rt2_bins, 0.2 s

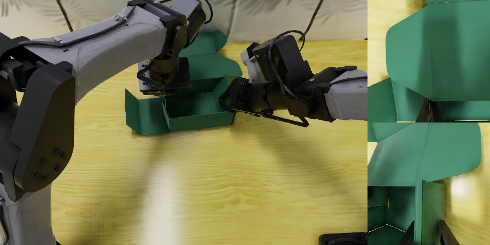R 327 -61 46, 38 47 -80, 4 -87 -50, 30. L 354 83 57, 14 2 -99, 5 -100 -1, 2. Camera 5 65 635, 42 -3 -91, -5 -100 1

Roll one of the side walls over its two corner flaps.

0 128 128 128 128 128 128 173 128 128 128 128 128 128 255
